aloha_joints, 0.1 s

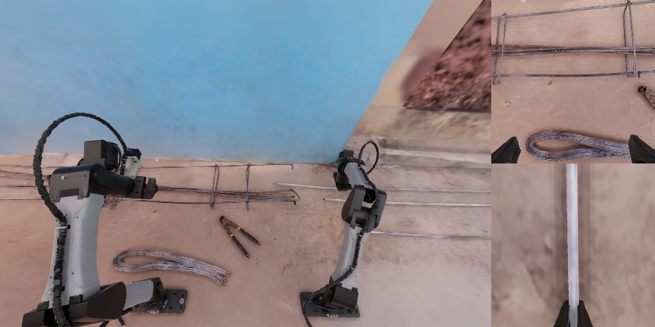R joints -16 143 124 -58 17 72, 496 -506 12, 11 -34 -93, -99 -1 -12, 8. L joints 12 78 103 -86 5 12, 277 351 300, 48 1 -88, -2 -100 -2, 93. Camera -53 12 828, 65 -1 -76, 2 -100 2
[0.204, 1.369, 1.798, -1.505, 0.088, 0.206, 1.00, -0.282, 2.493, 2.159, -1.021, 0.301, 1.261, 0.09]

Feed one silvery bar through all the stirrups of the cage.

[0.204, 1.369, 1.798, -1.505, 0.088, 0.206, 1.00, -0.164, 2.370, 2.058, -1.070, 0.094, 1.408, 0.00]
